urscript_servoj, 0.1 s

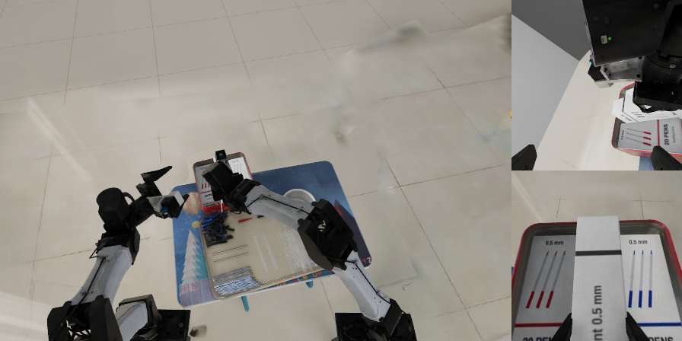R joints 52 136 110 -23 25 27, 426 127 84, 70 22 -68, 28 -96 -1, 41. L joints 11 63 26 25 50 62, 330 245 220, 77 -63 -13, -46 -40 -79, 94. Camera -124 13 966, 56 1 -83, 2 -100 0
servoj([0.9133, 2.3730, 1.9239, -0.4064, 0.4391, 0.4638]) # right
rq_move(145) # right
servoj([0.1992, 1.0990, 0.4531, 0.4380, 0.8777, 1.0814]) # left
rq_move(2) # left

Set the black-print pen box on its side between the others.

servoj([0.9140, 2.4007, 1.8997, -0.3733, 0.4400, 0.4568]) # right
rq_move(255) # right
rq_move(1) # left
